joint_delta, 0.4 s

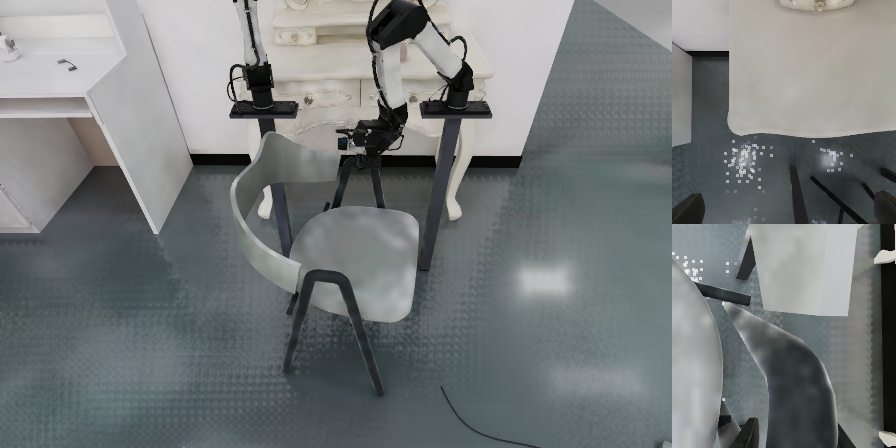R joints 118 137 36 27 32 19, -60 -5 -152, 35 46 -82, 92 -1 39, 37. L joints 14 77 99 -83 6 11, 279 348 320, 49 1 -87, 1 -100 0, 94. Camera -1133 -3 597, 72 6 -69, 5 -100 -3

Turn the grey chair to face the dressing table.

R488473477545508300463
